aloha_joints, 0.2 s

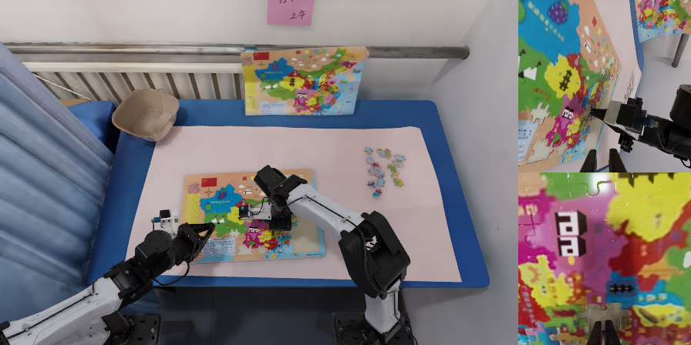R joints 38 117 83 -52 -6 -50, 298 -83 28, -1 13 -99, 100 -2 -1, 4. L joints -43 66 21 18 3 -89, 251 99 124, 63 -64 -44, 31 -32 90, 11. Camera 24 -48 904, 45 1 -89, 0 -100 -2
[-0.750, 1.147, 0.374, 0.316, 0.044, -1.552, 0.12, 0.667, 2.037, 1.441, -0.906, -0.104, -0.881, 0.05]

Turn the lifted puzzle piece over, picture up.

[-0.781, 1.192, 0.370, 0.394, 0.013, -1.567, 0.12, 0.644, 1.981, 1.517, -1.008, -0.083, -0.678, 0.00]
